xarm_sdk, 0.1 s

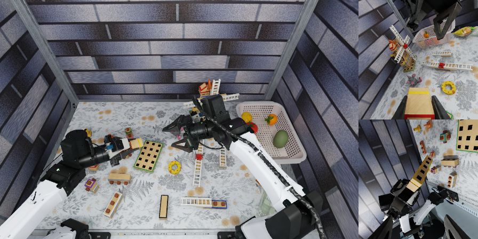R 269 -29 310, 10 89 -44, -33 -39 -86, 65. L 262 102 273, 48 -85 -23, -81 -34 -47, 31. Camera -120 -59 874, 64 0 -77, 0 -100 0
right.set_servo_cartesian([268.6, -29.1, 310.2, -117.2, 14.8, -14.1])
right.set_gripper_position(594)
left.set_servo_cartesian([262.2, 102.4, 272.6, -116.1, -58.3, -127.7])
left.set_gripper_position(280)

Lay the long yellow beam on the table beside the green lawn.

right.set_servo_cartesian([280.7, 6.8, 333.6, -108.5, 21.3, -13.8])
right.set_gripper_position(597)
left.set_servo_cartesian([251.2, 94.3, 321.4, -92.8, -39.0, -154.4])
left.set_gripper_position(0)
